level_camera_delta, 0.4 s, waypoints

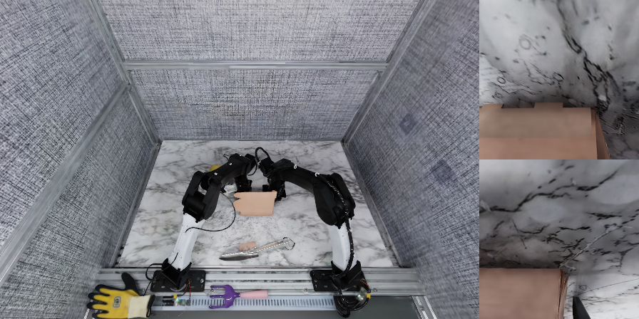R 149 866 453, -5 100 -7, 100 5 1, 21. L 32 865 458, 20 96 -21, 24 16 96, 0. Camera 881, 0 77 64, 100 0 0

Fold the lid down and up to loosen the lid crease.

R500497496500500501484 L501501502502500500500
